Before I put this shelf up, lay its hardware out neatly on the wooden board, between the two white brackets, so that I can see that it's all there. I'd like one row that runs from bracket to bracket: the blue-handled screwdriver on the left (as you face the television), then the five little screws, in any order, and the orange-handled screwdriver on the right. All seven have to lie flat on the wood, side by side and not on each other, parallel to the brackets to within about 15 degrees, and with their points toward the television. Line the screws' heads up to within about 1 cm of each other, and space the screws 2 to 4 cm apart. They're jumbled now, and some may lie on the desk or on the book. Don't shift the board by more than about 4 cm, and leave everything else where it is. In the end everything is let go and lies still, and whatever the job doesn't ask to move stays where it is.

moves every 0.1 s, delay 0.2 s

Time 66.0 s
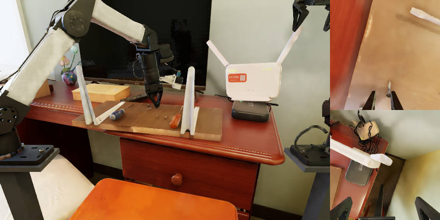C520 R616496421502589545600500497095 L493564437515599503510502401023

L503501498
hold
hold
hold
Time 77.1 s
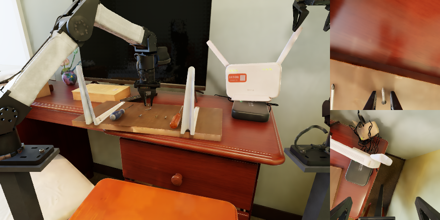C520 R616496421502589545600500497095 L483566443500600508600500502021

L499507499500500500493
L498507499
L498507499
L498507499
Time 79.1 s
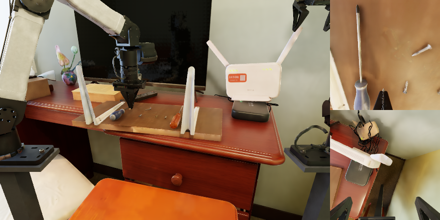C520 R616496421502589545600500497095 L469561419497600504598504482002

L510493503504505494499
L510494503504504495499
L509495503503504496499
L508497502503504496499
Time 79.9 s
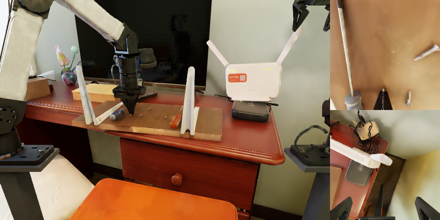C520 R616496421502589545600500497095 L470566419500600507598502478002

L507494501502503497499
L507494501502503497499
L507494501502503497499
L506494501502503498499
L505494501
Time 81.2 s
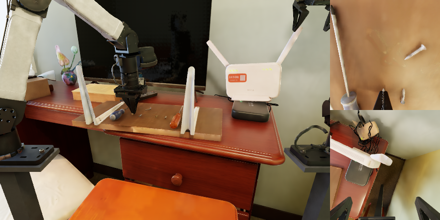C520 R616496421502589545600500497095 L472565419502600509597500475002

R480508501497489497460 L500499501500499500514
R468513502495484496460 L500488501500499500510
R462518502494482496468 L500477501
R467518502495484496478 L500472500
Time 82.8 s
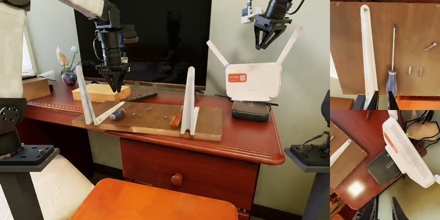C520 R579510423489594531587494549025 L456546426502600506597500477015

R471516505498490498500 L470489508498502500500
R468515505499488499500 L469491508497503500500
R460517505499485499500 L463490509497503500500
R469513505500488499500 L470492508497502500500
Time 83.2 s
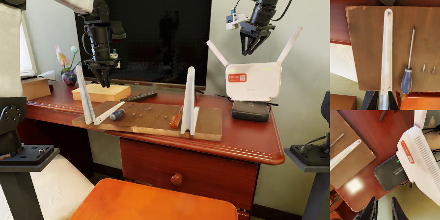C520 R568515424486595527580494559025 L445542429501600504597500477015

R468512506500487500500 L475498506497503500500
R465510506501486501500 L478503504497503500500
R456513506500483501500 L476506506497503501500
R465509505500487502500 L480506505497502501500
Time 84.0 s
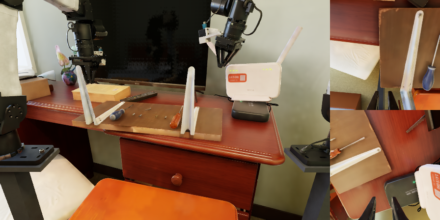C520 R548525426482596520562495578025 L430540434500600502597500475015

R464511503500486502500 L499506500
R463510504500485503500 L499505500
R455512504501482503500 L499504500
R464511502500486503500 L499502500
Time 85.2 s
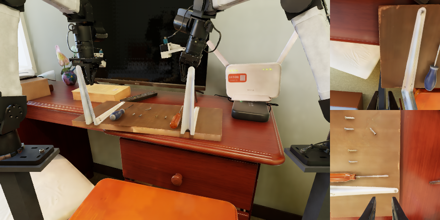C520 R516537429472595511525496597025 L430541434500600500597500474015

R466516496499485502500
R465516496499484502500
R457518499500482504500
R469517495499486502500
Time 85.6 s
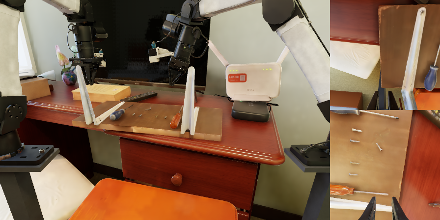C520 R504541431468594508511495599025 L430541434500600500597500474015

R472523492498485501500
R473522493498485501500
R470522495499484502500
R475524492498485501500
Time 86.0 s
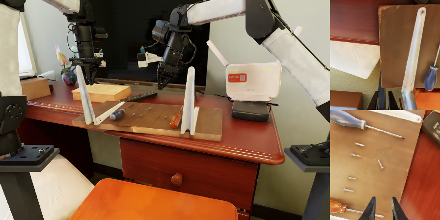C520 R494546432463593506498493600025 L430541434500600500597500474015

R483524490497487500500
R489522490497488500500
R492519491498490501500
R494517491498491501500
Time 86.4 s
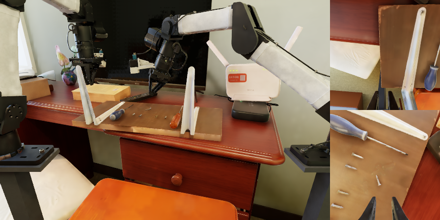C520 R486551433461592502486491599025 L430541434500600500597500474015

R493517493498492501500
R493517493498492501500
R492518493498493501500
R492518494498493501500
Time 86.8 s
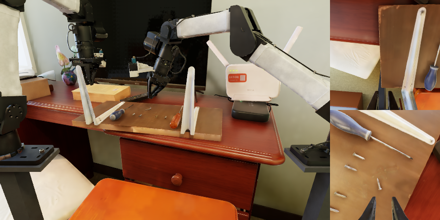C520 R485554433460592500479491597025 L430541434500600500597500474015

R492515494498494501500
R493512494498495501500
R494509494498496501500
R495506494498497501500
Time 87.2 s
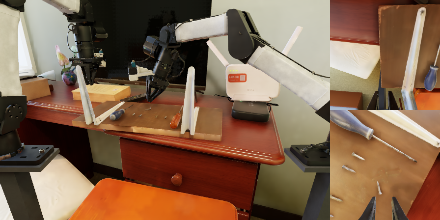C520 R484557433460592498475491596025 L430541434500600500597500474015

R495506494498498501500
R495506494498498501500
R496506495
R498506496
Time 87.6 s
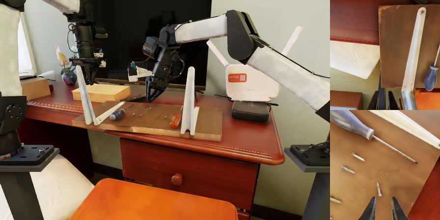C520 R483558432459591498474491596025 L430541434500600500597500474015

R500504497
hold
hold
hold
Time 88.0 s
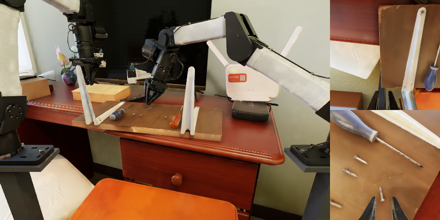C520 R482559431459591496473492596025 L430541434500600500597500474015

hold
R501505498500499500500
R500510496
R500509496
R497501498
R495496501503499503500
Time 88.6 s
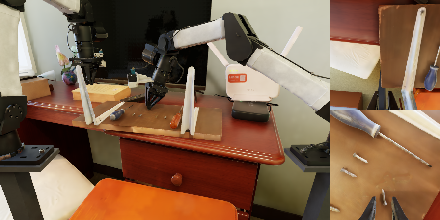C520 R483564430461592494472495596025 L430541434500600500597500474015

R497499500
R499502500
R500505500
R501506499
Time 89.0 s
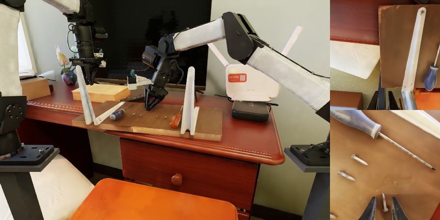C520 R482565430458591494472493596025 L430541434500600500597500474015

R502506499
R504506499
R504506499500500497500
R505506498500500497500
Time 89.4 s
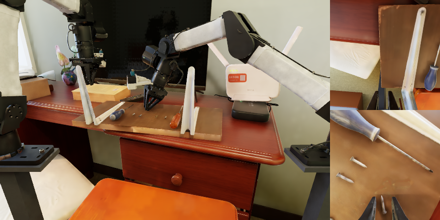C520 R481565430456590495472492595025 L430541434500600500597500474015

R505506499500500496500
R505506499500500497500
R505506499500500497500
R505506499500500497500
R505506499500500497500
R504505498500500497500
R504505498500500497500
R504505498
R504505498
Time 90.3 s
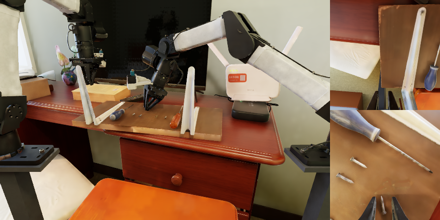C520 R481565430456590495471491595025 L430541434500600500597500474015

R504505498
R504505498
R504505498499501498475
R504505498499501498475
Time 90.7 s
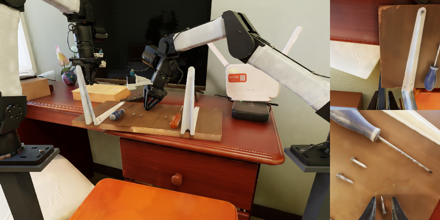C520 R481565430457590496471491595025 L430541434500600500597500474015

R503504502500501499492
R502504504
R502504504
R502504504
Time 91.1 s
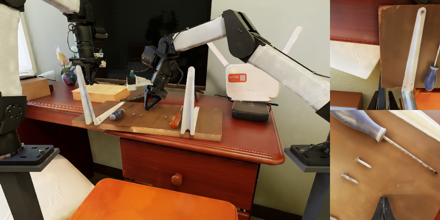C520 R481565429458590494470492595002 L430541434500600500597500474015

R502482504
R502460504
R500455504499508499498
R497455503498514501498
R499466498496520500498
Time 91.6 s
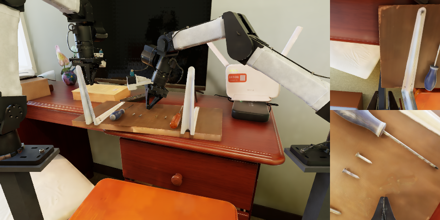C520 R483563429462592495471493595002 L430541434500600500597500474015

R497476495495524500499
R494479494495527500499
R492476494496529501499
R492473496497530503499
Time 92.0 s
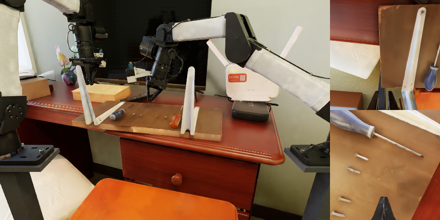C520 R485558429468595499487496599002 L430541434500600500597500474015

R491471498498531504499
R491470498499531505499
R491467497500531505499
R490466496501531506499
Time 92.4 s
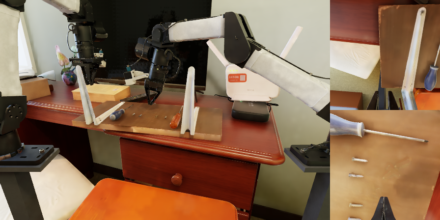C520 R486559426476597504513500599002 L430541434500600500597500474015

R491464495501531506499
R491463495502532507499
R491462495503532508499
R490462495504532510499
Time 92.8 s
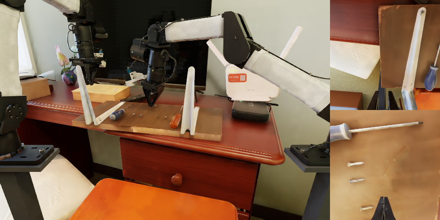C520 R487560423484598508539499592002 L430541434500600500597500474015

R491462495505532510499
R489462496506533512499
R486461498507533513499
R486464499508533514499
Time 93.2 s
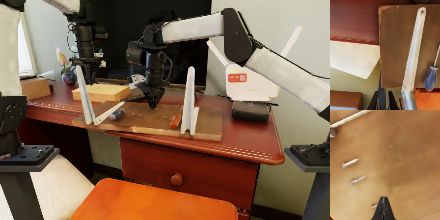C520 R488561419492599513563495577002 L430541434500600500597500474015

R486467501508533514499
R487470502508532514499
R485469504509532515499
R486471505510532515499
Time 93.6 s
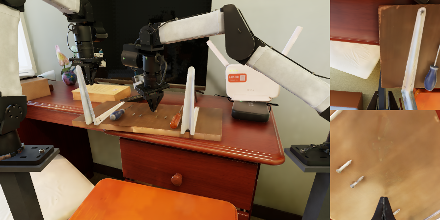C520 R489562416498598520582490556002 L430541434500600500597500474015

R486474506510532515499
R487477506510532515499
R487479506510532515499
R487482507510532515499
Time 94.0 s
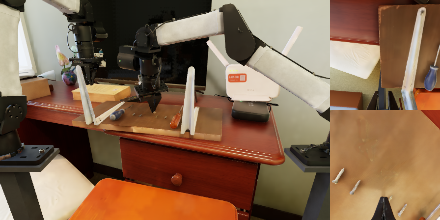C520 R489562415502596527594489531002 L430541434500600500597500474015

R488486506510532515499
R488490506510532514499
R488492506510531514499
R488494507508524513499
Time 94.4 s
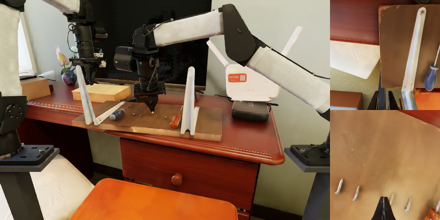C520 R489562415505594534600493503002 L430541434500600500597500474015

R490493506507517511499
R490492506506512510499
R491494506505509509499
R489495505504507509499
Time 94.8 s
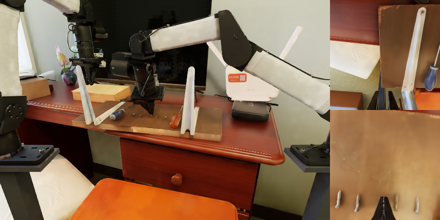C520 R489564415509592539599498483002 L430541434500600500597500474015

R488495505504506509499
R488495505502505509499
R488495504501504509499
R487494504500503509499
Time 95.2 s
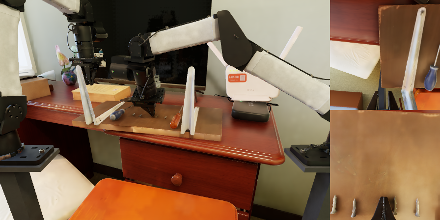C520 R489565416511590542598498479002 L430541434500600500597500474015

R487494504500503509499
R487495504500503509499
R487494504500503509499
R487495503500502508499
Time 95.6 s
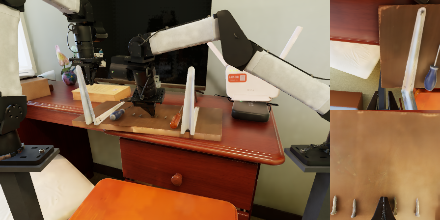C520 R489565416511590542598499478002 L430541434500600500597500474015

R488495502500502508499
R493495501500501505499
R497495501
R501495500
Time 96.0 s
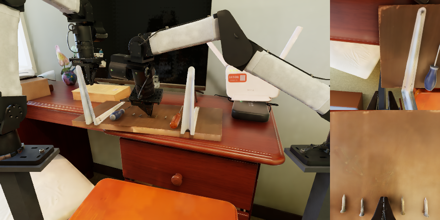C520 R486565416506590542597505476002 L430541434500600500597500474015

R501495500
R502496500
R501496500
R501496500
R501496500
R501496500
R501496500
R501496500
R500496500
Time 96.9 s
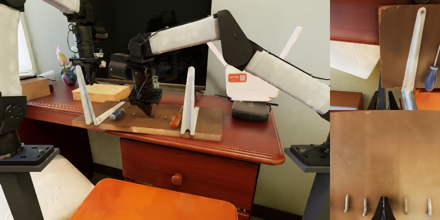C520 R486565416505591542597506476002 L430541434500600500597500474015

R500496500
R500496500501500500514
R500496500501500500514
R500496500501500500510
R500497500
R500497501
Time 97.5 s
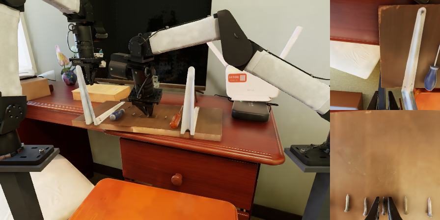C520 R486565416504591542597507476014 L430541434500600500597500474015

R500497501
R500478501
R499459501501499502500
R506454500499500501500
R519468496495500497500
R537489491491500493500
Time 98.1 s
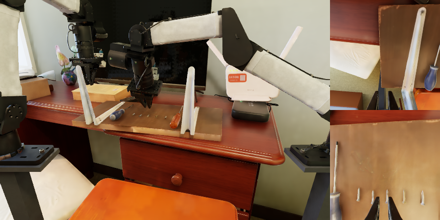C520 R484555417500590543596511476014 L430541434500600500597500474015

R547496489489500494500
R548494490490499497500
R536490494493499504500
R530495494494498506500
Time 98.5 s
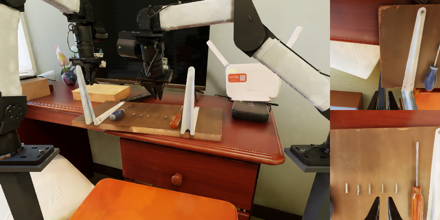C520 R497549414509593535596501474014 L430541434500600500597500474015

R532502492493498504500
R521506495495498503500
R521505495495498503500
R525505494494497503500
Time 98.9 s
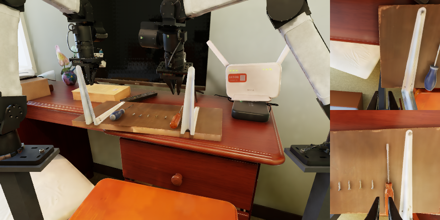C520 R511544411507596529596502472014 L430541434500600500597500474015

R536505491493497502500
R527502495494498502500
R525501495495498502500
R527504493494497502500
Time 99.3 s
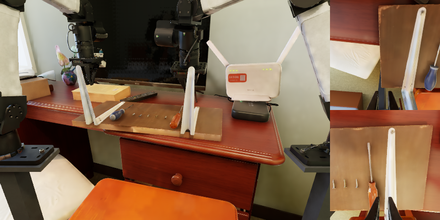C520 R522544409505597523596501472014 L430541434500600500597500474015

R538507489492497500500
R529505492493498501500
R528503493494498501500
R531505490493497500500
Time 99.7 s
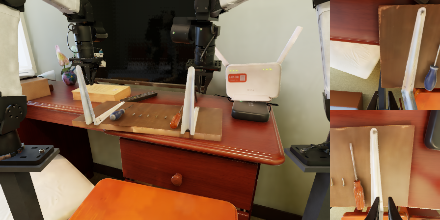C520 R533542407504598518596502472014 L430541434500600500597500474015

R540507487491497499500
R531506491493497500500
R531505491493497500500
R531506489492496500500
